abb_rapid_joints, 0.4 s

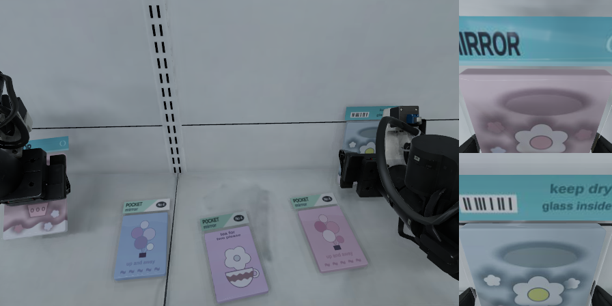R joints 17 111 28 66 16 5, 427 -229 70, 96 1 -27, 1 -100 0, 91. L joints -1 83 49 -27 -3 -8, 339 316 90, 48 5 -87, 14 -99 2, 87. Camera 0 36 470, 74 -3 -67, -4 -100 0
T_ROB_R: MoveAbsJ [16.6,111.4,28.0,66.5,16.0,4.8], vmax, fine, tool0;
T_ROB_R: g_MoveTo 90.9;
T_ROB_L: MoveAbsJ [-0.7,83.0,48.6,-27.4,-2.9,-7.8], vmax, fine, tool0;
T_ROB_L: g_MoveTo 87.2;

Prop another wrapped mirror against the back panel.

T_ROB_R: MoveAbsJ [27.7,90.9,22.2,42.9,22.9,15.1], vmax, fine, tool0;
T_ROB_R: g_MoveTo 91.8;
T_ROB_L: MoveAbsJ [3.0,79.7,24.4,25.0,2.0,1.5], vmax, fine, tool0;
T_ROB_L: g_MoveTo 74.1;
